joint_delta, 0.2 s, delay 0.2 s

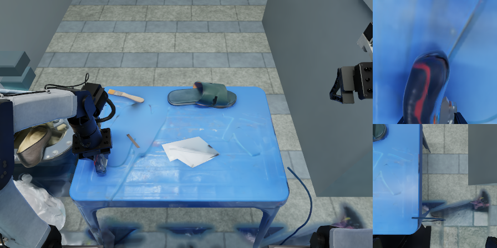R joints -12 77 98 -85 -5 -12, 272 -354 310, 45 0 -90, 1 -100 1, 92. L joints -11 101 60 -50 0 -25, 281 258 27, -3 1 -100, 24 -97 -2, 37. Camera -85 -1 692, 59 0 -81, 0 -100 0

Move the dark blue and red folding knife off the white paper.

L502508493523504509493
